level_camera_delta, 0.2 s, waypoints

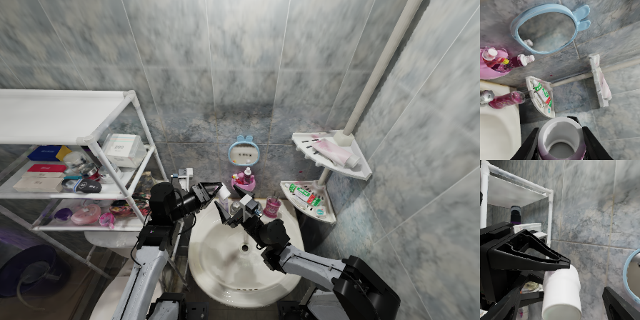R -34 526 357, -69 -38 62, 69 -6 72, 82. L -68 520 382, 76 13 64, 32 -93 -19, 42. Camera 867, 1 71 71, 100 -2 0

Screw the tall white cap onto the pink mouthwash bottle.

R497507503498500498501 L500500500500500500458
